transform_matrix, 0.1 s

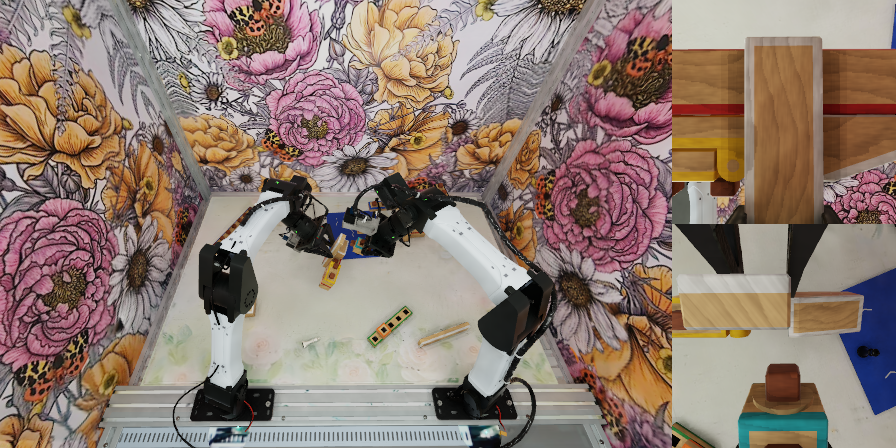R 328 -37 227, 17 45 -88, 95 -30 2, 31. L 347 59 185, -20 -66 -72, 95 -32 3, 31. Camera -124 54 866, 64 -1 -77, -1 -100 1
right matrix: 0.255 0.953 0.165 0.328 0.840 -0.303 0.450 -0.037 0.478 0.024 -0.878 0.227; gripper: 0.031
left matrix: 0.250 0.948 -0.196 0.347 0.679 -0.316 -0.662 0.059 -0.690 0.032 -0.723 0.185; gripper: 0.031

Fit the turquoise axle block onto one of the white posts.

right matrix: 0.220 0.965 0.142 0.321 0.842 -0.261 0.473 -0.031 0.493 0.015 -0.870 0.233; gripper: 0.000
left matrix: 0.190 0.956 -0.224 0.345 0.657 -0.293 -0.695 0.055 -0.730 -0.015 -0.684 0.185; gripper: 0.000
